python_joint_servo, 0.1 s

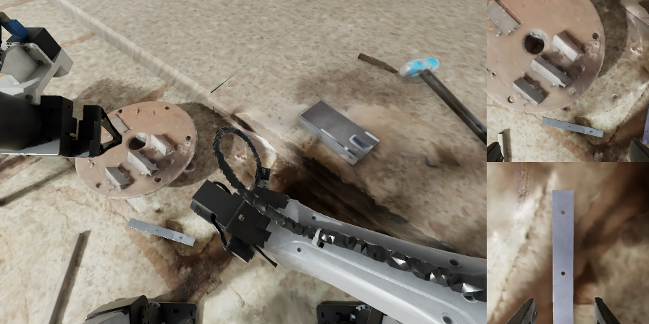R joints 58 97 61 -48 19 70, 212 4 51, 34 -9 -94, -22 -98 1, 46. L joints 12 76 97 -85 6 12, 268 271 297, 45 -2 -89, -2 -100 1, 93. Camera 93 26 538, 49 1 -87, 1 -100 -1
right.servo_j([1.012, 1.687, 1.066, -0.838, 0.338, 1.213])
right.gripper.move(0.046)
left.servo_j([0.218, 1.330, 1.695, -1.481, 0.112, 0.206])
left.gripper.move(0.093)

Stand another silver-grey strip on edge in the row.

right.servo_j([1.007, 1.724, 1.025, -0.759, 0.326, 1.218])
